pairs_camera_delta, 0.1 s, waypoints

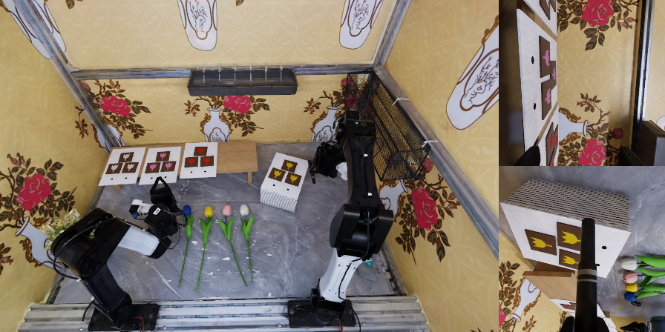R 214 10 812, -34 37 87, -28 84 -46, 15. L -319 70 886, -33 -73 59, -3 -62 -78, 60. Camera 878, -2 -64 -76

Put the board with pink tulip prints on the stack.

R: position x=-1 y=-1 z=-1 rotation rx=+0.4 ry=+0.1 rz=-0.4 grip=-15 | L: position x=+0 y=+13 z=+11 rotation rx=-2.6 ry=-0.3 rz=+1.0 grip=-1
